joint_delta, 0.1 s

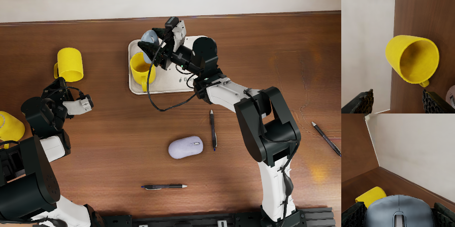R joints 23 128 79 50 -33 12, 518 79 212, 55 83 2, 82 -54 -21, 60. L joints 21 103 33 47 21 97, 423 354 107, 93 -1 -36, -36 -3 -93, 43. Camera 24 31 907, 35 -1 -94, -3 -100 -1

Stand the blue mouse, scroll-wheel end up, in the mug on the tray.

R513548562565426493479 L519542533518559607501
